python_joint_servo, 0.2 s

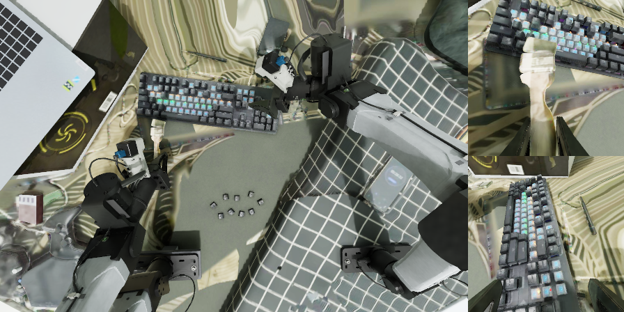R joints 22 139 95 -5 -45 -28, 477 25 90, 16 83 -53, 95 -28 -15, 88. L joints 6 82 18 18 13 -3, 307 293 83, 68 -16 -71, -2 -98 21, 26. Camera 317 99 605, -3 -1 -100, -3 -100 1
right.servo_j([0.387, 2.432, 1.664, -0.079, -0.787, -0.492])
right.gripper.move(0.088)
left.servo_j([0.106, 1.439, 0.306, 0.311, 0.235, -0.052])
left.gripper.move(0.026)

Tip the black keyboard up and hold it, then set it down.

right.servo_j([0.402, 2.458, 1.670, -0.069, -0.820, -0.501])
left.servo_j([0.122, 1.434, 0.342, 0.313, 0.271, -0.016])
left.gripper.move(0.000)
